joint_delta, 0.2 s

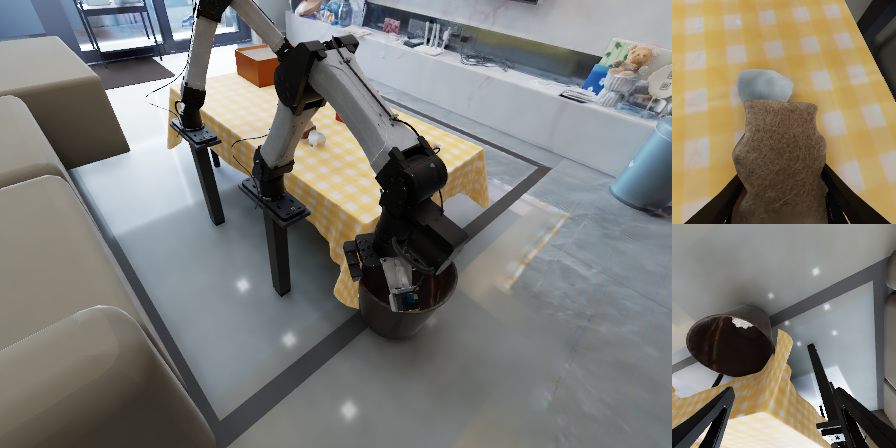R joints -92 120 94 -71 -4 26, -4 -597 63, 8 13 -99, -87 49 0, 94. L joints -18 112 66 -42 38 83, 289 28 32, -17 -59 -79, -98 21 5, 62. Camera -350 -814 553, 52 51 -68, 74 -68 5

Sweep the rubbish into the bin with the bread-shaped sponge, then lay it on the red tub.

R500500500500500500501 L444506510569497412486
